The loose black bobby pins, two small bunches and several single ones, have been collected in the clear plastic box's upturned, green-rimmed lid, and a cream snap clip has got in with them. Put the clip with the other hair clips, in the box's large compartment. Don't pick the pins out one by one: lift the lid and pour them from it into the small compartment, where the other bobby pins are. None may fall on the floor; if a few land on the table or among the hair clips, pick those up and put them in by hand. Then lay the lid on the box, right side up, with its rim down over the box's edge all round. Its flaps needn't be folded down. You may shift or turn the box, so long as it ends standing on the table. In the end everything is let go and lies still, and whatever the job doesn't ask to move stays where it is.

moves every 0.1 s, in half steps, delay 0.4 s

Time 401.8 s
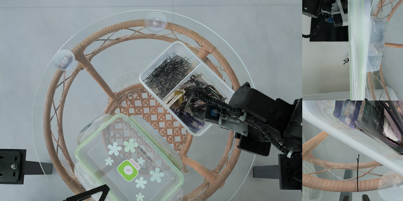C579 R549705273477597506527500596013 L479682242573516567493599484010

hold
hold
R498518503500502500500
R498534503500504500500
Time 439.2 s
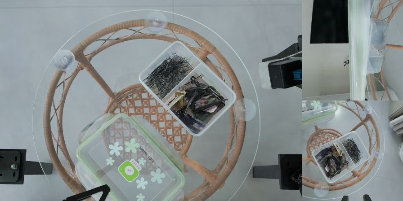C579 R545635290435575513480467592016 L480681243574516566493599485010

L550482542498516492490
L552484545497516493490
L548490548497514493490
L549496555498512496490
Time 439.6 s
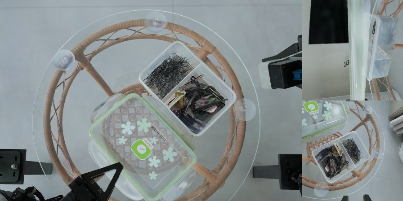C579 R545635290435575513480467592016 L487680254573517566490598485010

L554498554498514496490
L554498546498516496490
L560484548497514489490
L567468547496514484490
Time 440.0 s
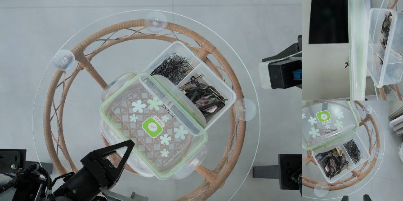C579 R545635290435575513480467592016 L492678265573517566491598485010

L571458552496512479490
L571468552498508476490
L570480547500506477490
L564488534500508477490
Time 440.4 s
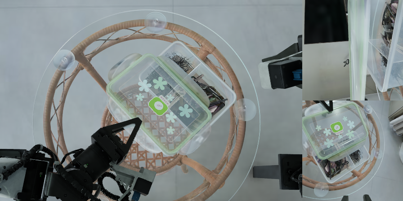C579 R545635290435575513480467592016 L496681276572520567486598485010

L553492520500508481490
L543492510500510481490
L540494503499510483490
L536498503499508486490
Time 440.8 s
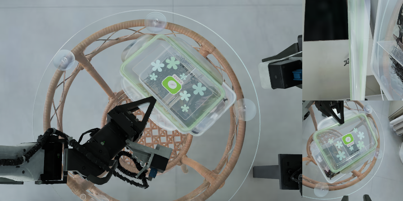C579 R545635290435575513480467592016 L503681286570519569489598484010

L533494503499508486490
L531492502499508486490
L530490504499508486490
L530492504499506486490
